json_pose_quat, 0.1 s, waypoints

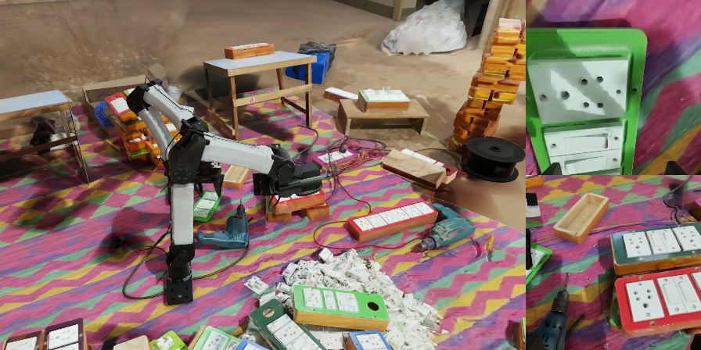R 310 -72 209, 3 88 -48, 100 -4 0, 94. L 117 115 58, 12 -12 -98, 90 -39 16, 66. Camera 82 -1110 906, 15 83 -54, 98 -18 0
{"right": {"position": [0.310, -0.072, 0.209], "rotation": [0.357, -0.619, -0.595, -0.368], "gripper": 0.094}, "left": {"position": [0.117, 0.115, 0.058], "rotation": [0.085, 0.835, 0.544, 0.019], "gripper": 0.066}}

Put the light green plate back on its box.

{"right": {"position": [0.310, -0.072, 0.210], "rotation": [0.357, -0.620, -0.595, -0.366]}, "left": {"position": [0.107, 0.124, 0.036], "rotation": [0.006, 0.838, 0.545, 0.000], "gripper": 0.065}}
